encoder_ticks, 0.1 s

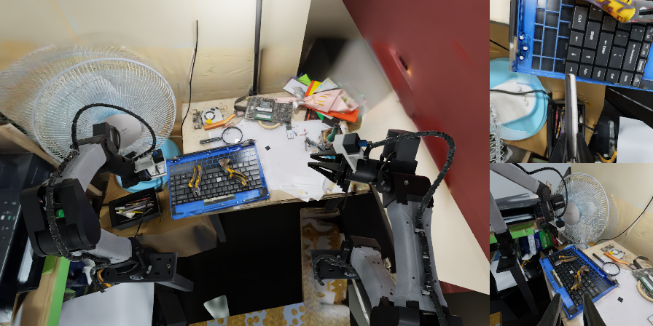R joints -10 48 48 -45 -76 -44, 194 -178 293, 34 93 -17, 94 -34 -1, 22. L joints 12 87 54 -53 20 82, 270 309 65, 14 -32 -94, -94 -33 -2, 11. Camera -122 -22 888, 47 1 -88, -1 -100 -2
1936,2590,2595,1532,1186,1549,22,2184,3043,2666,1449,2274,2982,11

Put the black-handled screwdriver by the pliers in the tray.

1936,2590,2595,1532,1186,1549,22,2237,3011,2621,1497,2272,3052,4
